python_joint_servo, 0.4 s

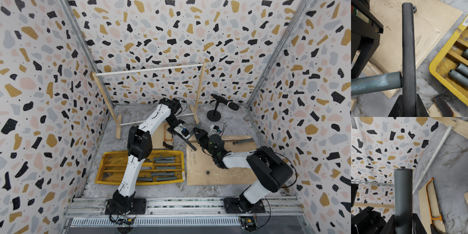R joints 33 95 31 54 4 78, 375 -71 164, 86 48 -16, -2 -29 -96, 18. L joints -30 135 130 -89 35 116, 338 9 153, -31 -48 -82, -63 75 -20, 14. Camera -125 66 894, 64 -2 -77, -1 -100 1
right.servo_j([0.579, 1.651, 0.545, 0.937, 0.076, 1.354])
right.gripper.move(0.018)
left.servo_j([-0.519, 2.350, 2.270, -1.551, 0.607, 2.022])
left.gripper.move(0.014)

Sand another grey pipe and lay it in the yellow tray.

right.servo_j([0.567, 1.644, 0.566, 0.934, 0.096, 1.349])
right.gripper.move(0.000)
left.servo_j([-0.520, 2.341, 2.272, -1.562, 0.597, 2.024])
left.gripper.move(0.000)
